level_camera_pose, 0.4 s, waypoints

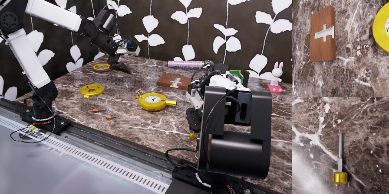R 153 471 656, -17 85 51, 96 1 29, 32. L -61 379 982, 70 68 22, -34 59 -74, 79. Camera 527, -1 48 88, 100 1 0
R538618414483585551596501529032 L485595496570568522466559426079

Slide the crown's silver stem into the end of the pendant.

R538619417485582554596500527032 L485595496570568522466559426080
